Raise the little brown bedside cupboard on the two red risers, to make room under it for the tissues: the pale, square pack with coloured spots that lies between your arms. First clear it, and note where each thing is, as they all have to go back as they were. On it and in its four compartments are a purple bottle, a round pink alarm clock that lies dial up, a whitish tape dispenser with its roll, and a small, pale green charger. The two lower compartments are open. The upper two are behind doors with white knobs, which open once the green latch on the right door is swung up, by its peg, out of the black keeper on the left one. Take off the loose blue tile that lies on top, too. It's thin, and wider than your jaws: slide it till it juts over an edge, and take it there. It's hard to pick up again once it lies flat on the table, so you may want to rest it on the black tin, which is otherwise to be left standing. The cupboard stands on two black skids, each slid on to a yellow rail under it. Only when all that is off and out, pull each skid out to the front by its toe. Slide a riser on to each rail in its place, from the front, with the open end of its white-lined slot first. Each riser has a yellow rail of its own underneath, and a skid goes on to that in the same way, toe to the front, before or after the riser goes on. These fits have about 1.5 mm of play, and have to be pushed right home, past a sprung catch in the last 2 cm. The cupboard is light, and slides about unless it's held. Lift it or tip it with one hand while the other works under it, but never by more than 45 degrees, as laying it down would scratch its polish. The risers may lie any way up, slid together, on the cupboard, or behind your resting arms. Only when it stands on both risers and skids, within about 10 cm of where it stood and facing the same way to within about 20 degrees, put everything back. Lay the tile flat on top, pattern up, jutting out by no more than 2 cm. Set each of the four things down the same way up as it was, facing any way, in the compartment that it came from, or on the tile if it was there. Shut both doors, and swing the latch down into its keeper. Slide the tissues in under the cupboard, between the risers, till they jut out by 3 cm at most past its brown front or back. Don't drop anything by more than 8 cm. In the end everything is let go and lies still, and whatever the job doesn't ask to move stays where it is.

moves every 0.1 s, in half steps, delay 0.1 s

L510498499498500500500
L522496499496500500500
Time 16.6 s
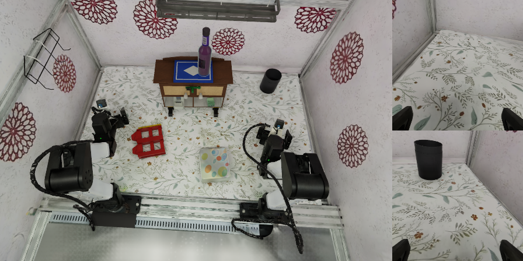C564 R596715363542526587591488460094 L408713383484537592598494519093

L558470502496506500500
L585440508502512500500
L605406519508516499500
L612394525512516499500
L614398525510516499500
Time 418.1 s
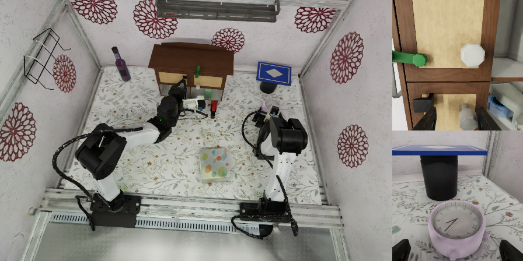C564 R597726392536512593593500464093 L491681397525505597499600495043

L494514506498498502495
L498504502500500500495
L500500500500500500495
L500500500500500500495
L500500500500500500495
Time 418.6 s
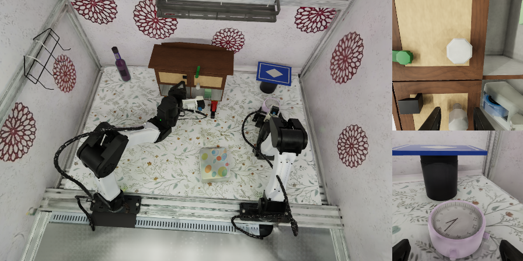C564 R597726392536512593593500464093 L490683398524506597498600494034

L500500500500500500495
L500500500500500500495
L500500500500500500495
L500500500500500500495
L500500500500500500495
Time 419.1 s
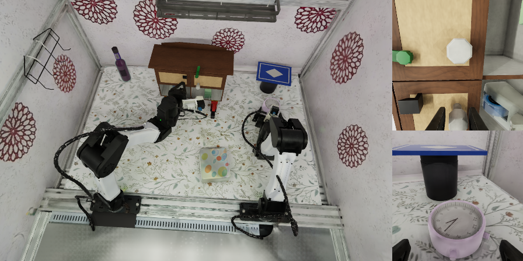C564 R597726392536512593593500464093 L490683398524506597498600494025

L500500500500500500495
L500500500500500500495
L500500500500500500495
L500498500500500500495
L500498500500500500495
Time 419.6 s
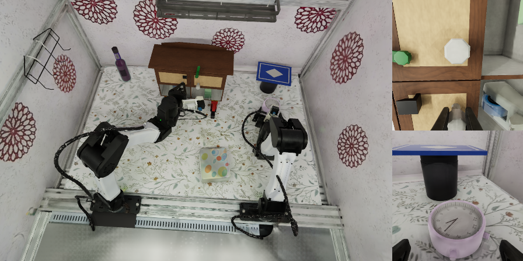C564 R597726392536512593593500464093 L490683398524507597498600494019

L500498500500500500495
L499496488500506500509
L501496478502512500500
L493496458502520500500
L486498439502526500500
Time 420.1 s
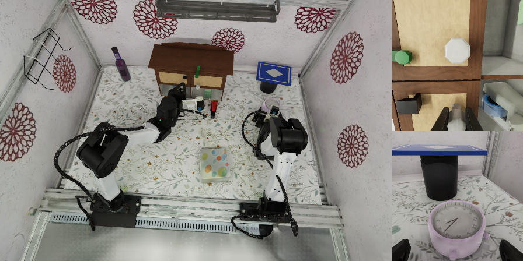C564 R597726392536512593593500464093 L490683397526506596498600494019

L477498429500528502500
L471500432498530502500
L468500436498530502500
L464500440500530502500
L460502444500530502500
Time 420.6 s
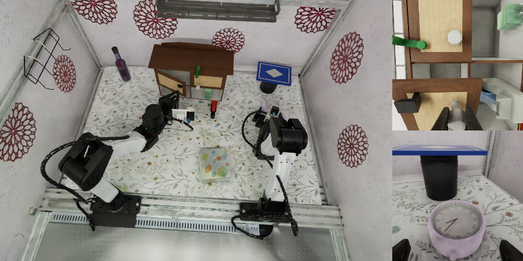C564 R597726392536512593593500464093 L484683386542507591497600494019

L456502447500530502500
L453502451498530500500
L451502455498530500500
L449502461498530500500
L448502465500528500500
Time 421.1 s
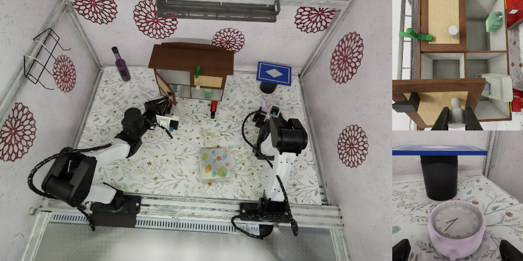C564 R597726392536512593593500464093 L475683379556507583496600495019

L444502472500528500500
L442500476500528502500
L441500484500526502500
L443500488500526502500
L446500498500526502500
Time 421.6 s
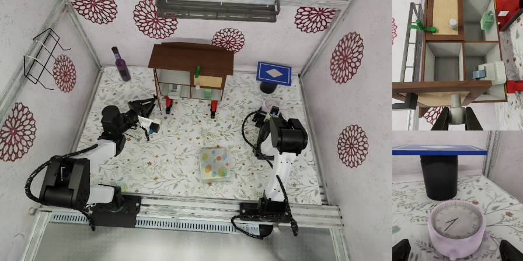C564 R597726392536512593593500464093 L460683376568506573495600496019

L450500505500530500500
L453500515498530500500
L449500523498524500500
L456500527498516500500
L462500529498508500500
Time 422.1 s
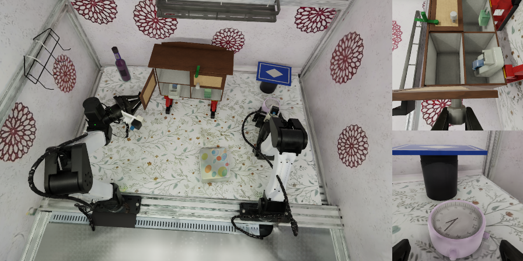C564 R597726392536512593593500464093 L447683381577506563495600497018

L479500517
L489500509
L494502504496498500527
L494502504496496500527
L496502504496498500515
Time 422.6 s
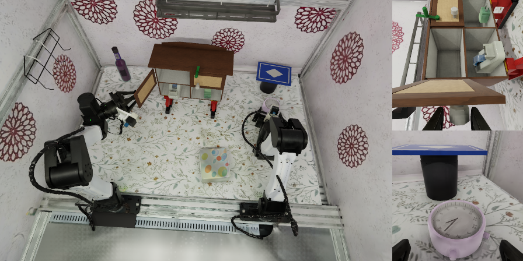C564 R597726392536512593593500464093 L444682383579505561495600499037

L498506502494498500500
L498506502494498500500
L498506502494498500500
L495506492
L491502485498502500500
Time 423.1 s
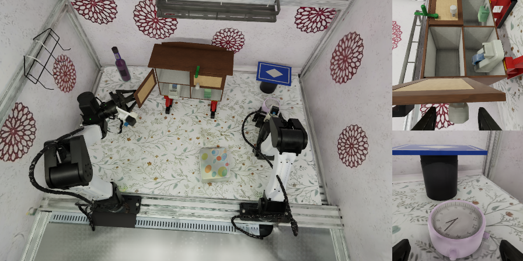C564 R597726392536512593593500464093 L443683384579506561495600496045

L482498477
L480498469
L486498465500508500500
L492504464498510498500
L500508466496510498500
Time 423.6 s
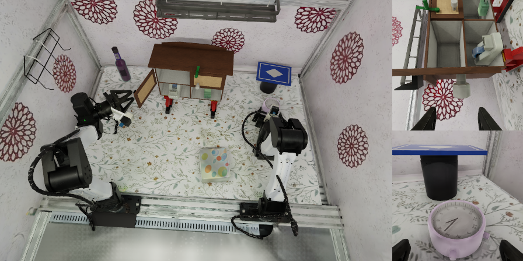C564 R597726392536512593593500464094 L438682382577507563494600497045

L500510470496508498500
L498508472498506498500
L496506474
L494506476498504498500
L501506478
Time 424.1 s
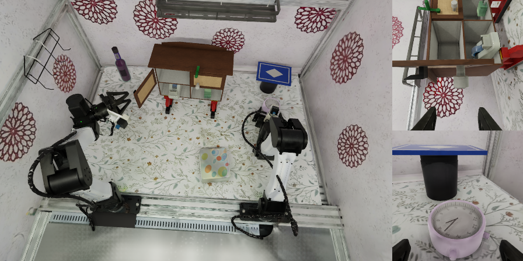C564 R597726392536512593593500464094 L435682380577507563494600497045

L507506480
L511508481498506498500
L511508481498506498500
L511508481498506498500
L509506485
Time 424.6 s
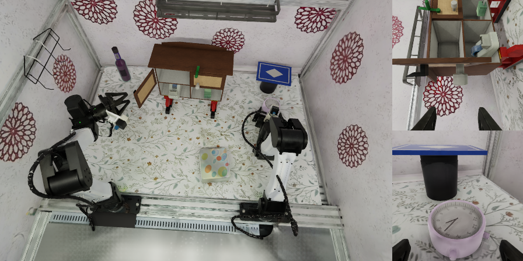C564 R597726392536512593593500464094 L434682379577507563494600496045

L505502492
L504502496
hold
hold
hold
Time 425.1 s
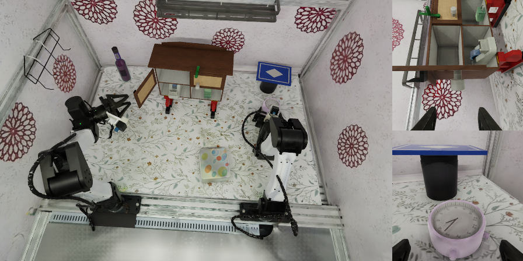C564 R597726392536512593593500464094 L435682377579507561495600496045

hold
R486500503500480500500
R474500506500462498500
R480502499500440498500
R485504489498422498500
R501504484498422498500
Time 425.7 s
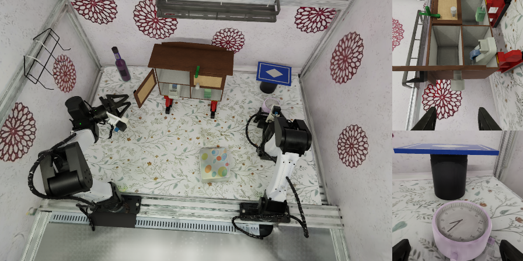C564 R598726393521513597598500479094 L435682377579507561495600496045

R505506486498424500500
R495506510500446500500
R490510529500466500500
R477520540496480500500
R479524543494490502500
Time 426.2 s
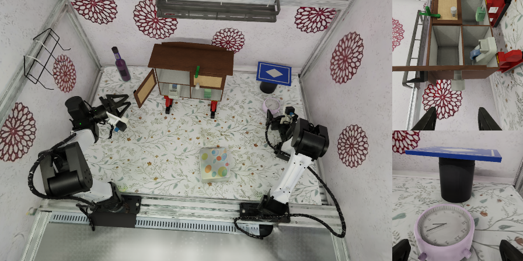C564 R606725394493511599600499507094 L435682377579507561494600496045

R475520550496492500500
R473516552498494500500
R481516541
R486518531
R491516517
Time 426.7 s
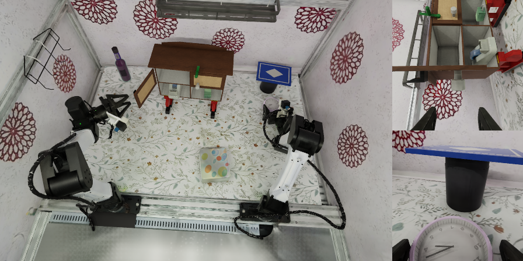C564 R602727404488511599599498512094 L435682377579507561494600496045

R493514511
R492510505
R492508505
R492508505
R492508505
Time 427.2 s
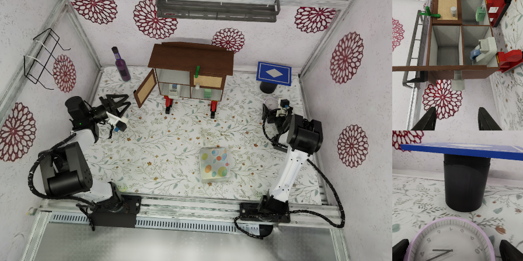C564 R602728405489512599599499512094 L435682377579507561494600496045

R494506502
R496504500
hold
hold
hold
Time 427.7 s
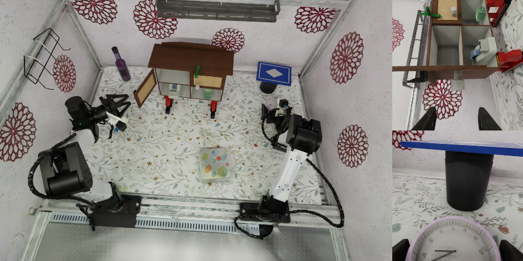C564 R602729405489512599599499512094 L435682377579507561494600496045

hold
R500500500500500500476
R500500500500500500476
R500500500500500500487
R500500500500500500489
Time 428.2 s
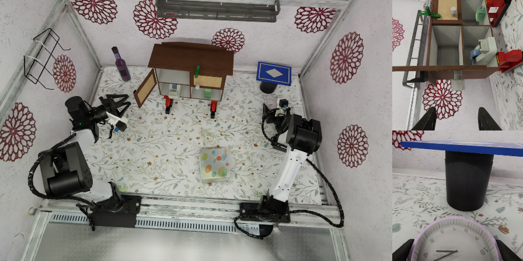C564 R602729405489512599599499512081 L435682377579507561494600496045

R500500500500500500489
R500500500500500500489
R500496498
R500490498
R500478496
R499468492498498502490
R499458492
R499448492502500500490
R502450496
R504454498508500497490
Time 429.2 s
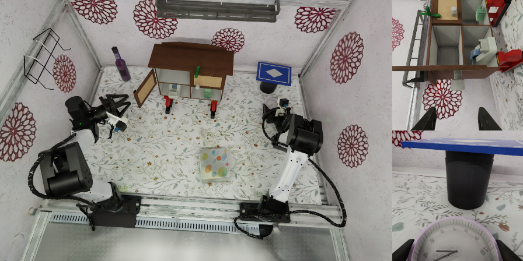C564 R601728405488516598599501512081 L435682377579507561494600496045

R502456500508500497490
R502456500510500497490
R504454500510500497490
R502452500512500497490
R502456500510500497490
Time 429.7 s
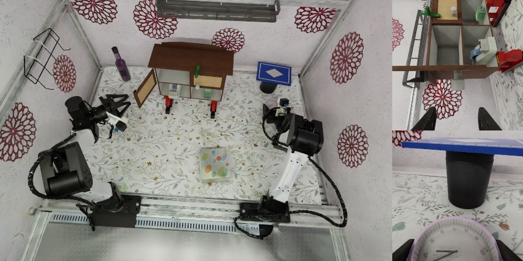C564 R601727404488516598599501512081 L435682377579507561494600496045

R504470500508500497490
R504486500
hold
hold
hold
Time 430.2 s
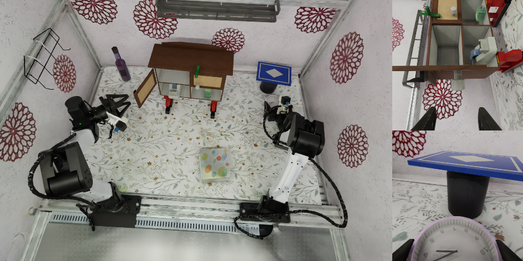C564 R601722405489513599599499512081 L435682377579507561494600496045

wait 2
R498504500
R498504500
R498504500
R492498495500504500490
R483492491500510500490
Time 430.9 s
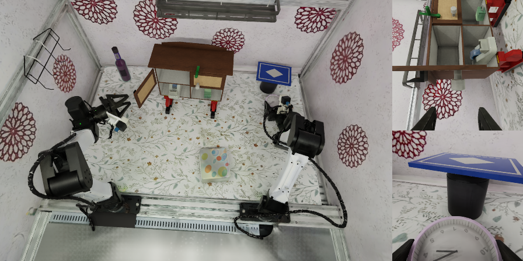C564 R601722405489512599599499512081 L435682377579507561494600496045

R450478477500514502490
R416454471502518500490
R387432465506518500490
R381424464508520497490
R387432459504522498490
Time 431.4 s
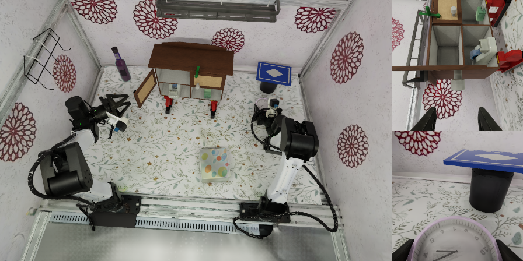C564 R584719398492516598600500508081 L435682377579507561494600496045

R393444457500526500490
R397452455496528500490
R397462453494528498490
R398468449492528497490
R400472448490528497490
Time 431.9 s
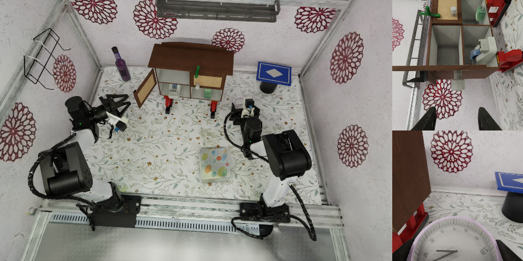C564 R554705389496512599600500505081 L435682377579507561494600496045

R400472448490528495490
R399464453492528495490
R393454457496528494490
R391450457496526494490
R390452471495524492490
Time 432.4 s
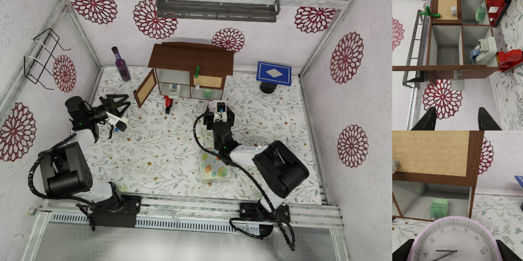C564 R525697378500513599600499500081 L435682377579507561494600496045

R391456483495522492490
R391466513493520488490
R388482533489518485490
R387484554489518483490
R386480560491516485490
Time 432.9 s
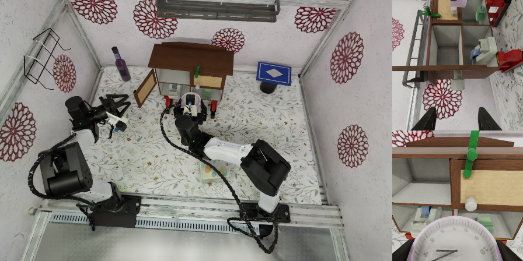C564 R497682379505511599600502495081 L435682377579507561494600496045

R405478550493514490490
R424482537495510492490
R463502518495508490490
R486514507495508488490
R500524498493508488490
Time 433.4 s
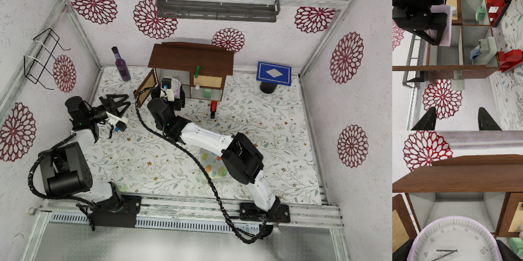C564 R479674389508510599600505491081 L435682377579507561494600496045

R500522498493506488490
R498520498495506490490
R496516498495504492490
R496514498498504494490
R498510498
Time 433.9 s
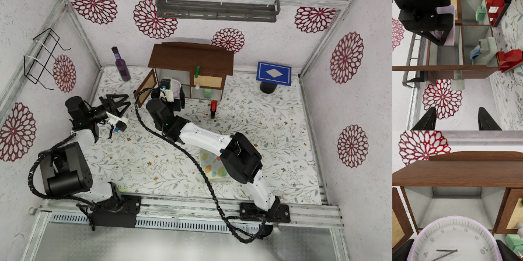C564 R479676389510512599599501489081 L435682377579507561494600496045

hold
hold
R502496500
hold
hold
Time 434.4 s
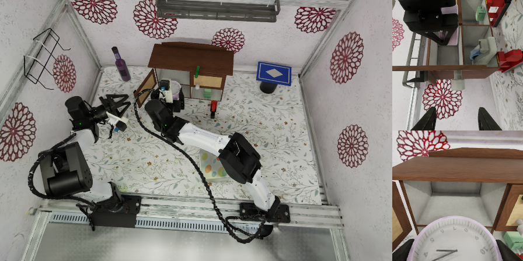C564 R479677388512512599599499488081 L435682377579507561494600496045

hold
R500498504
R500498506
R499500516
R500502524498502502490
R500504538
R503508550
R512512561
R512514567
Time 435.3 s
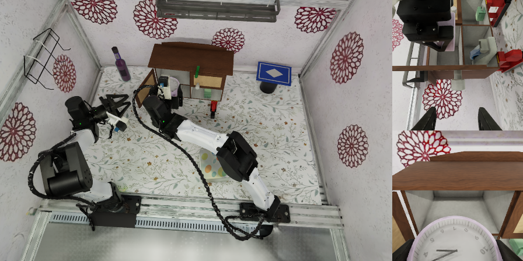C564 R478676393513511599599502487081 L435682377579507561494600496045

R508514558
R503512546496494496490
R500510528496494496490
R497508514496494496490
R497506510498496496490
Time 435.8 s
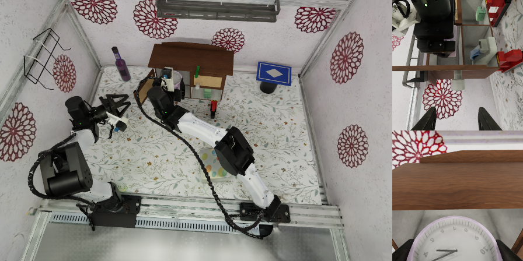C564 R480677402514512598599502486081 L435682377579507561494600496045

R499508508
R499508508
R499508508
R501506508
R502502506
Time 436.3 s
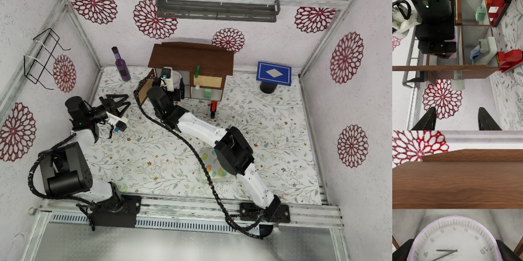C564 R479678402513513598599501487081 L435682377579507561494600496045

R502500504
hold
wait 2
R500498506
R503498512
R504502530498498500490
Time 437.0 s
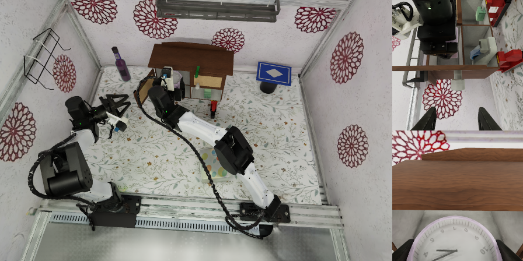C564 R479678403512513598599500488081 L435682377579507561494600496045

R507508546496498496490
R510512555
R512514555496498494490
R509514546498500496490
R504508538
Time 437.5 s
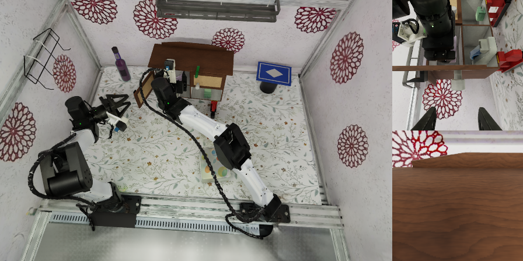C564 R481678413512513598599501487081 L435682377579507561494600496045

R502508524
R499512514
R500518506
R498522504
R498522502
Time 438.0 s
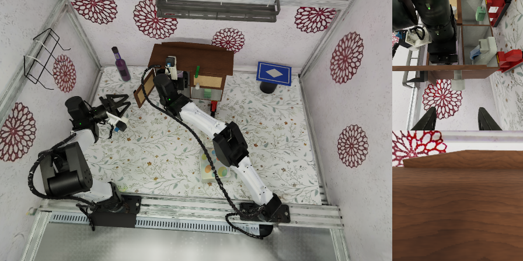C564 R482679417512513598599500487081 L435682377579507561494600496045

R500522502
R500518500
R500516500
R500518500500500500514
R502518500500500500514
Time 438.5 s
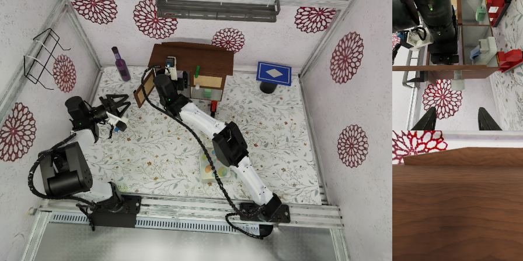C564 R482680417512513598599500488081 L435682377579507561494600496045

R502518500500500500511
R502520500
R500510500
R500504500
R500504500
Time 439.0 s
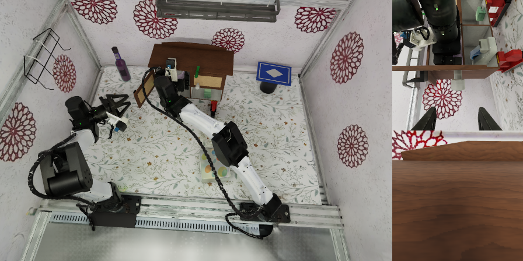C564 R482681417512513598599501488093 L435682377579507561494600496045

R500504500
R500506500
R500504500
R500504500
R500504500
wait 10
R499500488 L500490498492500495500
R499498478 L502480498481500491500
R495486448 L502432498475500488500
R493466420 L502386500475500488500
R502452384496498502500 L502348500477498487500
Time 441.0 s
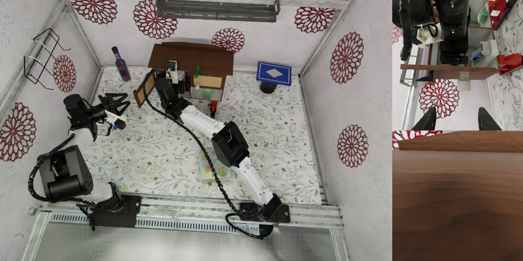C564 R483684415512514598599499488093 L435677377579508561497599490045

R509432361494494504500 L504344498473498486500
R535420359494488506500 L506370500462498476460
R558408372497484512500 L506392504454498471460
R592420400501484516500 L511432507439498462475
R611438425501482518500 L511456513431496456500
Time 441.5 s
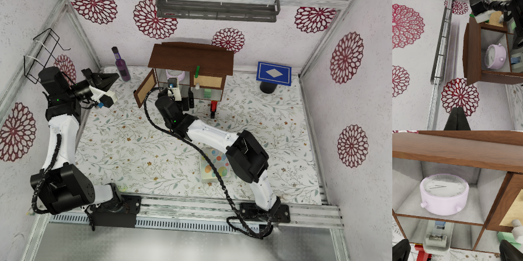C564 R488682389506523597600493496093 L435645378579507561506598482001

R627466446499482516500 L511486521422496449500
R635478457499480514500 L512500525416496447500
R634482459499478512500 L510498525416496445500
R627482456499474510500 L512490523418496445500
R621480454501472510500 L511488521420496447500
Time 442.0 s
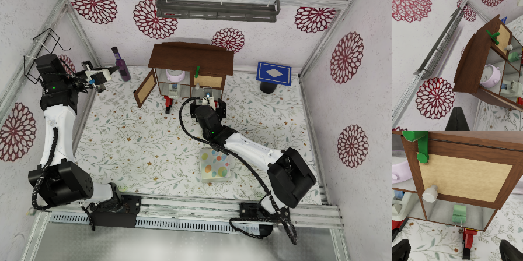C564 R519685378499532595600494503093 L437640381580510559532576443000

R617484452501470508500 L513486521422496447500
R619488452501470508500 L514488523424498449500
R621490454500470506500 L513492521427498451500
R606488463502480504500 L512508523443498458500
R588486472504490502500 L509524521460500467500
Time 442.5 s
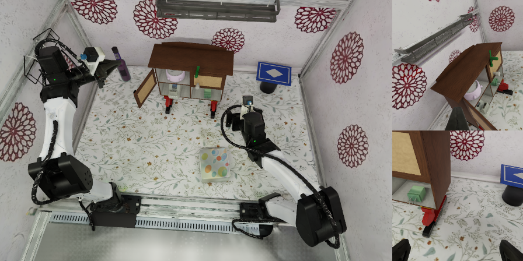C564 R553688370492536593600498509094 L439638385582511556551532420000

R537484482504490502500 L507568522476502475500
R503484488506488502500 L505606520487502483500
R486478493506488502500 L505640516491502489500
R486476493508492501500 L507646514495504490500
R490472495508494501500 L507626512495504492500
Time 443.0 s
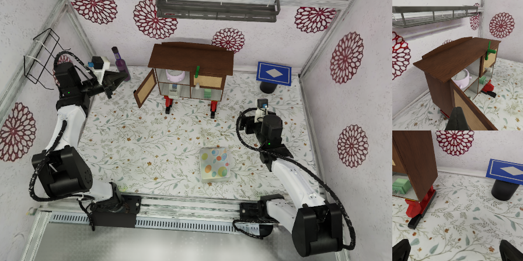C564 R562690368490538592599499511094 L439659386583511555555505417000

R494472496508496501500 L507608508494504494500
R494476496508498501500 L506554506
R496482498506498502500 L508516503508504499500
R498488500 L506496504510504501500
R498494502 L506498502508504501500
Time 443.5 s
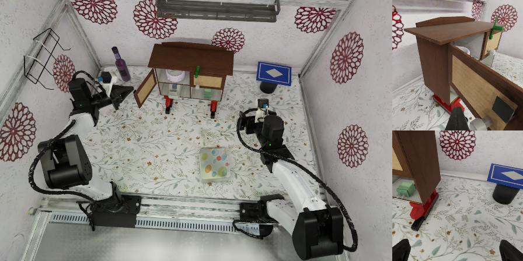C564 R561687367488535593599499513094 L439676387583512555555498417000

R498494502 L506502502504504500500
R500494502 L506502502
R500494502 L506504502
R500496502 L506506500
R500494502 L504504498
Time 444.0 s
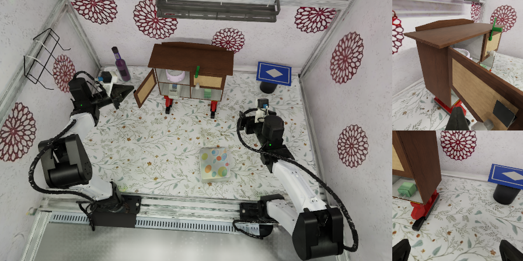C564 R561687367488535593599499513094 L440675388583511554555500416000

R500496502 L502502498
R500496502
hold
hold
hold
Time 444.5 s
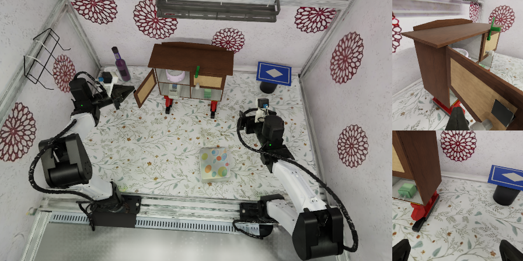C564 R561686367488534593599499513094 L440676387584510553554500416000

L504498498500488500500
L508494495502476500500
L521492487502464500500
L527472480508456501500
L535464484510452503500
L535468490510452501500
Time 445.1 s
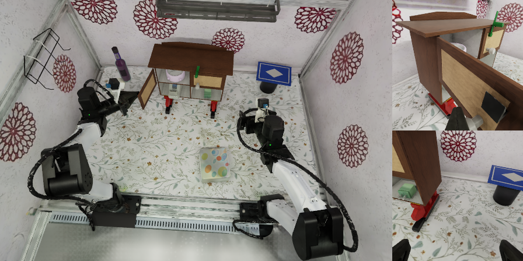C564 R561686367488534593599499513094 L447679382578512562563496422000

L536478500508450501500
L533482508506448500500
L533478514508448499500
L531474520508448499500
L530474526510448497500
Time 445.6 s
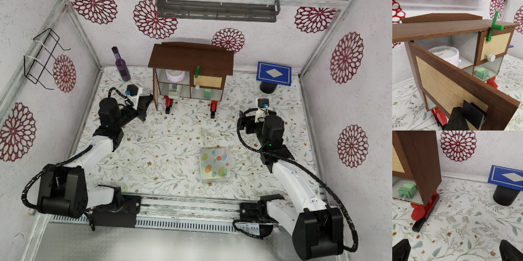C564 R561686367488534593599499513094 L462678379564513575576499435000

L528474530510448497500
L527474540510448495500
L527474548508450495500
L526476556506450496500
L520478559506452498500
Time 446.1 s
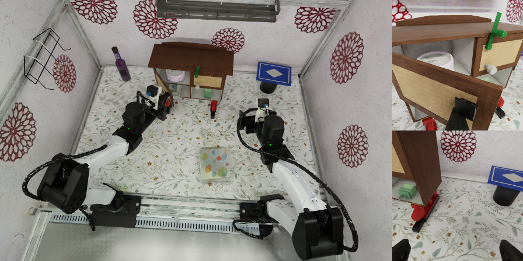C564 R561686367488534593599499513094 L476678381549512586587500450000

L501478548504460498500
L493480545504464498500
L491482541504468498500
L499482540504472498500
L502482532504478500500
